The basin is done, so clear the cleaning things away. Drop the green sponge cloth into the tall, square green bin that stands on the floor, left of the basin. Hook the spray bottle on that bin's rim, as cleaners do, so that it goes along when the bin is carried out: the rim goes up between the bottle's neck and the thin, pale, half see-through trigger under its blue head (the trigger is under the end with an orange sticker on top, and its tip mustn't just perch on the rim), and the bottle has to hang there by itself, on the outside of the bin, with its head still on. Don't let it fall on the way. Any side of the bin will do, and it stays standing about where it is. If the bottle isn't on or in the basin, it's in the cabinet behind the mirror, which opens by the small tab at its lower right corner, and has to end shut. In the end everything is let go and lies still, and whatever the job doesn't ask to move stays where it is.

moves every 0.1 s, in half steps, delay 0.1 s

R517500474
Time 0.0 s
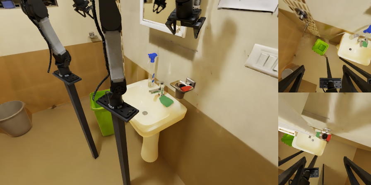C537 R548540403529589535578500437093 L417539510529588539578502438094

R531502449
R529500453
R513514473506504503500
R494524494513508504500
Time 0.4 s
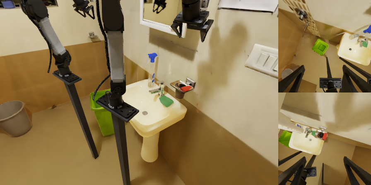C537 R553542396531589533575499434093 L417539510529588539578502438094

R477544514521518507491
R468550527527530507491
R478526528523528500495
R483522534525532497493
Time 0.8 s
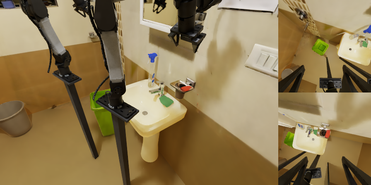C537 R548552396526590535568508428085 L417539510529588539578502438094

R486530543528534497493
R485530535524530501500
R488532538525532503500
R492534540528536500500
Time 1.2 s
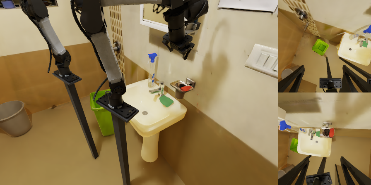C537 R543560400529588538556516419078 L417539510529588539578502438094

R489532534524530501500
R490534535525534500500
R497536537527538498500
R496532533523532500500
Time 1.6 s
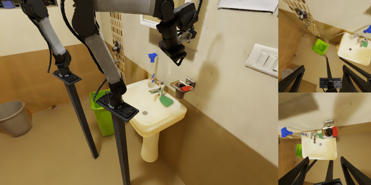C537 R539569404532585541543525413078 L417539510529588539578502438094

R499536530523536500500
R504538530524540498500
R503534525521534498500
R504538524523536500500
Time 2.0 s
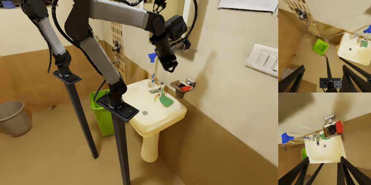C537 R535579409534583543528535410078 L417539510529588539578502438094

R512540528524540498500
R509536525520534497500
R509540525521536498500
R516540527524540496500
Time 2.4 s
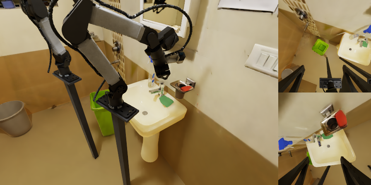C537 R532589412537582543512542410078 L417539510529588539578502438094

R514534525523536494500
R517538525524538496500
R523540528525542494500
R521536527523536497500
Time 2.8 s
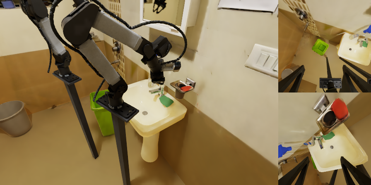C537 R531599415541580544496550413078 L417539510529588539578502438094

R520546525524538498500
R527544527527540496500
R524540527523536494500
R527542527524538496500
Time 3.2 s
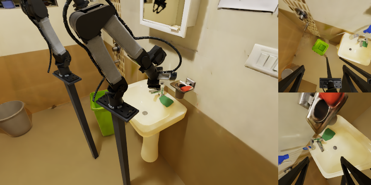C537 R529612418544579542480555419078 L417539510529588539578502438094

R533538532528542491500
R531534528525538491500
R530540527527540493500
R540536531530542490500
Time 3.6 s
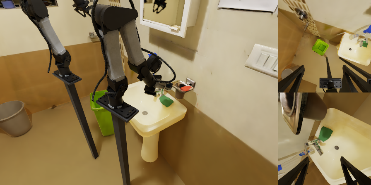C537 R528624420546580540464557426078 L417539510529588539578502438094

R537534531530538490500
R536536529530538490500
R540530534531538488500
R537532534530536490500
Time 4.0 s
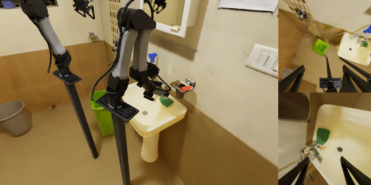C537 R529636422549579537451560437078 L417539510529588539578502438094

R540508531527528487500
R538498529525526486500
R533500524521524487500
R524514518515522493500
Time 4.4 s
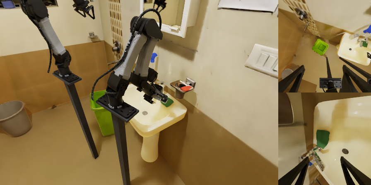C537 R531642425555575538445566450078 L417539510529588539578502438094

R518516513511518494500
R518510510511516494500
R516508507508514494500
R511510506507514496500
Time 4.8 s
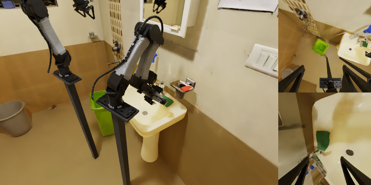C537 R533645427557573537441569457078 L417539510529588539578502438094

R510510504507512496500
R510512504506512497500
R509508503503510497500
R509502503503508497500
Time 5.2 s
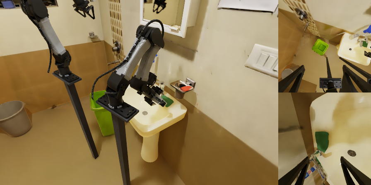C537 R533648428559572537439569461078 L417539510529588539578502438094

R506500500501506496500
R504500496500506497500
R504500496499504496500
R504500496
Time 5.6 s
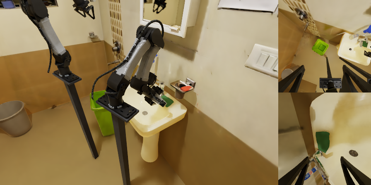C537 R534648429560571537439570463078 L417539510529588539578502438094

R503502497
hold
hold
hold
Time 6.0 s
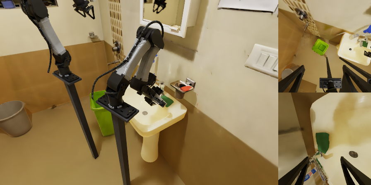C537 R534648428561571536439571463078 L417539510529588539578502438094

hold
hold
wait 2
R518520510500500500491
R537538519500500500491
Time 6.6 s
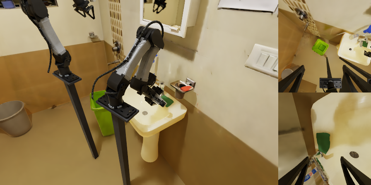C537 R534648428561570536440571464076 L417539510529588539578502438094

R538538521500500500495
R534536514
R526534508496496504500
R521540504494496506500
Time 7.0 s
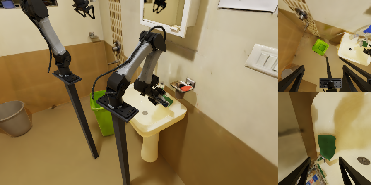C537 R541653433564568536441573466069 L417539510529588539578502438094

R514530503494496506500
R507528501494494506494
R504526499494494506494
R504528499496496507500
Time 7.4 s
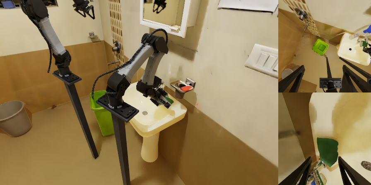C537 R545656435564568536441573466065 L417539510529588539578502438094

R503522497496496507500
R503518497494496506500
R503520497496496504500
R504522499496496504500
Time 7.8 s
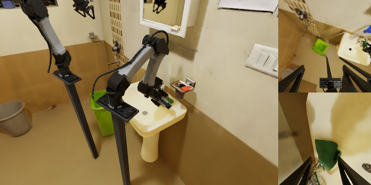C537 R546658436563569536440573466064 L417539510529588539578502438094

R506524500496496504500
R504516499496496504460
R501512496496496504460
R500506494497496503460
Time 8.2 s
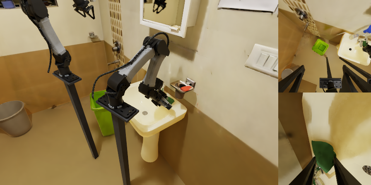C537 R546662436562571535439571464035 L417539510529588539578502438094

R511492503501498499475
R516492504501498496484
R516496504500498497487
R516496504500498497487
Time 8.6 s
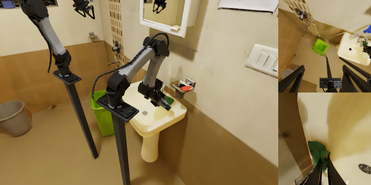C537 R545662435561571535438570464013 L417539510529588539578502438094

R516496504500498497487
R516496504
R516496504
R516496504
R516496504
R516496504
R516496504
R516496504
R516496504
R516496504
R516496504
R516496504
R516496504
R516496504
R499476490
R479458476
R453438459497496503490
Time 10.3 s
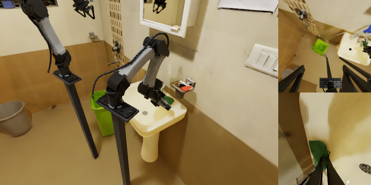C537 R545660435562570536440572465009 L417539510529588539578502438094

R432426450493494507493
R429404458493490507493
R428394468493486507493
R421408478492480509493
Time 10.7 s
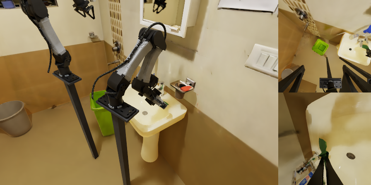C537 R534649426558574534437567461007 L417539510529588539578502438094

R414428479486476511493
R411462494480468509493
R414480508477460506494
R417498519476454502494
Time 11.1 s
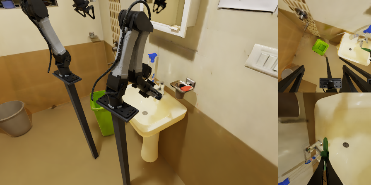C537 R522634427553575540443566452007 L417539510529588539578502438094

R421504523476452496494
R430502532480450492494
R435498537482450487494
R441492543486450486494
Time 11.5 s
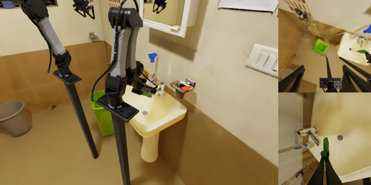C537 R509635432542578546458561433007 L417539510529588539578502438094

R442486553487448485494
R444486557489448483494
R442486556489448483494
R440490553489448483494
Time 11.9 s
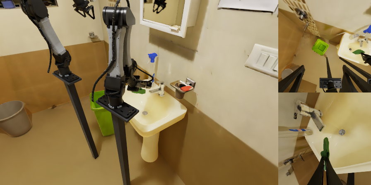C537 R498634441533578552483560422007 L417539510529588539578502438094

R440492553490448482494
R440492556491448480494
R438496557491448480494
R435502554490448479494
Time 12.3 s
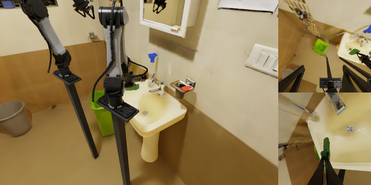C537 R487632451525577558509558419007 L417539510529588539578502438094

R435506551490448479494
R456506533491462483494
R458506534494462483494
R449508540496458482494
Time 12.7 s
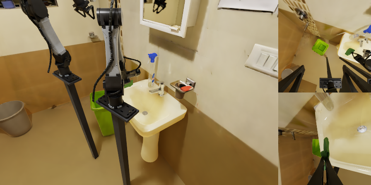C537 R478633460518577561532555423007 L417539510529588539578502438094

R456506536496464484494
R449502546498462484494
R447502549500458483494
R452506540497464486494
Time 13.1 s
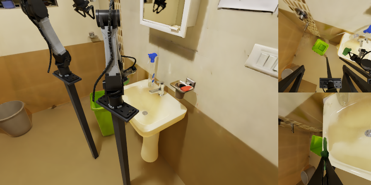C537 R471634466513576564549551429007 L417539510529588539578502438094

R447506543498460484494
R441506546500458483494
R447506540500462486494
R442506544500460486494
